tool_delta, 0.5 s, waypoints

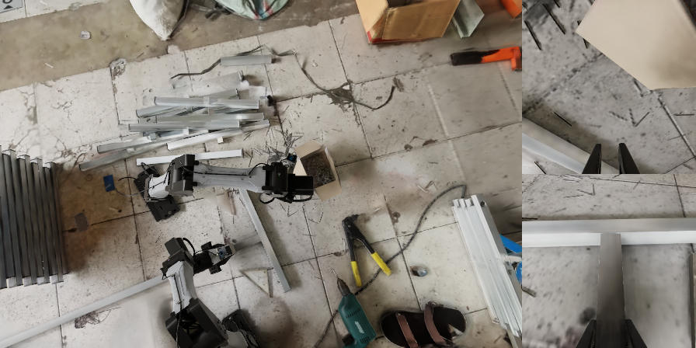R -100 1137 -46, 76 57 31, 38 -1 -92, 25. L 73 1060 150, 12 99 3, 92 -10 -38, 16. Camera 1169, 0 98 19, 100 0 0

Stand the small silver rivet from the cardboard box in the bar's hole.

R496502502499498501475 L568551475486513532499
